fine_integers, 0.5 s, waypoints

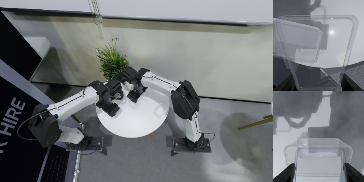R 282 10 74, 7 10 -99, 83 -56 0, 84. L 171 165 101, -1 1 -100, -58 -81 0, 75. Camera -132 -14 886, 48 3 -87, 2 -100 -2
28213,1024,7396,-27225,-14378,-1749,8359,17051,16467,10080,-29843,9591,233,7492

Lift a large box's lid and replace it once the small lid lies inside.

28213,1024,4996,-27382,-14156,-1646,7836,17083,16492,10080,-29810,9529,161,6414
